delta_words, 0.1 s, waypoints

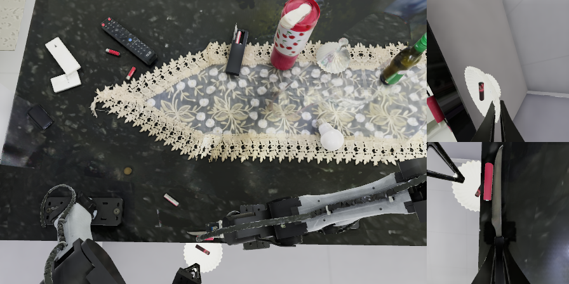R 78 870 30, -28 96 -5, -8 3 100, 12. L -40 936 -69, 32 77 56, -32 64 -69, 10. Camera 886, 1 96 29, 100 -1 0

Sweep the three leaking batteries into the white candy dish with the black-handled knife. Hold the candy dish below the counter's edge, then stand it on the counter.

R left 2 near 5 tipaway 2 cw 2 tipleft 1 close 12 L up 7 near 5 tipnear 1 tipright 1 close 10
